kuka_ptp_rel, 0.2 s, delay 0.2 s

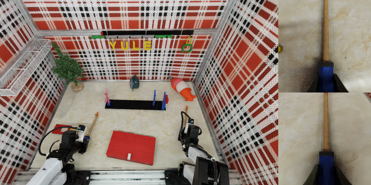R joints -15 65 9 11 0 1, 257 -373 19, 69 -18 -70, -26 -97 -1, 24. L joints -5 40 8 -21 4 5, 203 277 20, 60 -11 -79, -19 -98 0, 24. Camera -124 -61 882, 65 -1 -76, -1 -100 0

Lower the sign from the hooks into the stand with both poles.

R: PTP_REL {A1 1.74, A2 0.99, A3 7.66, A4 -4.03, A5 0.02, A6 0.30}
R: GRIP(0.0)
L: PTP_REL {A1 -2.34, A2 6.85, A3 6.45, A4 3.69, A5 -1.72, A6 -2.15}
L: GRIP(0.0)
